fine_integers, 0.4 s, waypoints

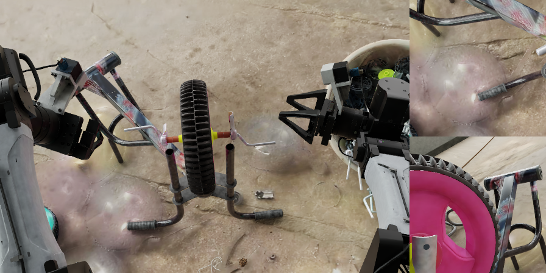R 488 27 445, 1 100 -6, 90 -4 -44, 70. L 278 377 496, 45 -2 -89, -2 -100 1, 95. Camera 2 0 1134, 46 20 -86, 34 -94 -4
48834,2708,44533,-14464,-8916,-8588,7009,27784,37666,49573,30458,-289,7188,9460

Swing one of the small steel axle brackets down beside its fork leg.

48370,4106,44108,-13740,-9445,-8258,6986,27782,37663,49574,30457,-289,7187,9460
